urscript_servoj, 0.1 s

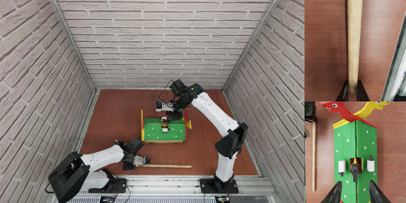R joints 34 110 117 -81 -19 -53, 311 -28 240, 2 42 -91, 100 0 1, 45. L joints -45 71 28 -44 3 47, 109 182 14, -1 -7 -100, -100 2 1, 11. Camera -118 65 903, 63 0 -78, 0 -100 0
servoj([0.5970, 1.9223, 2.0487, -1.4156, -0.3354, -0.9279]) # right
rq_move(133) # right
servoj([-0.7853, 1.2410, 0.4846, -0.7675, 0.0509, 0.8117]) # left
rq_move(224) # left

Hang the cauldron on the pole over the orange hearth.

servoj([0.5915, 1.9376, 2.0515, -1.4166, -0.3446, -0.9340]) # right
rq_move(129) # right
rq_move(255) # left
